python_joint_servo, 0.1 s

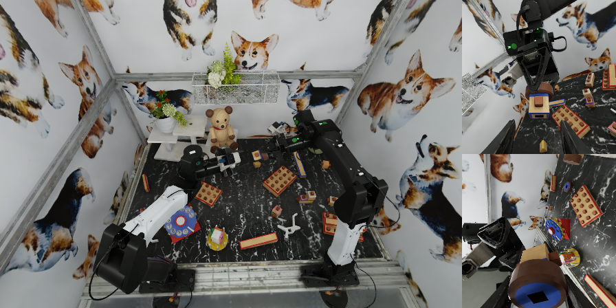R joints 12 109 115 -75 -67 11, 353 -69 324, -6 93 -37, 22 -35 -91, 51. L joints -25 79 57 21 46 33, 318 17 342, 32 -95 -3, -81 -26 -53, 47. Camera -130 71 884, 65 -2 -76, -3 -100 0
right.servo_j([0.203, 1.904, 1.999, -1.302, -1.170, 0.197])
right.gripper.move(0.051)
left.servo_j([-0.440, 1.379, 0.995, 0.363, 0.804, 0.570])
left.gripper.move(0.047)

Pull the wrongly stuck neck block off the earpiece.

right.servo_j([0.220, 1.865, 2.030, -1.303, -1.213, 0.219])
right.gripper.move(0.009)
left.servo_j([-0.455, 1.411, 1.013, 0.408, 0.789, 0.580])
left.gripper.move(0.046)
